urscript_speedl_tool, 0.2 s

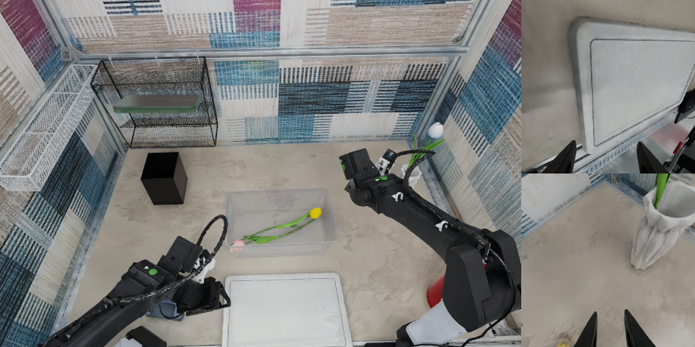R 294 707 523, 40 68 61, 77 11 -63, 24. L -123 794 231, 53 85 0, 85 -53 2, 53. Camera 872, -2 77 63, 100 2 0

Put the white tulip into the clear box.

speedl(in_tool([0.100, 0.079, 0.039, -0.06, 0.69, -0.18]), a=5) # right
rq_move(186) # right
speedl(in_tool([0.000, 0.000, 0.000, 0.00, 0.00, 0.00]), a=5) # left
rq_move(106) # left
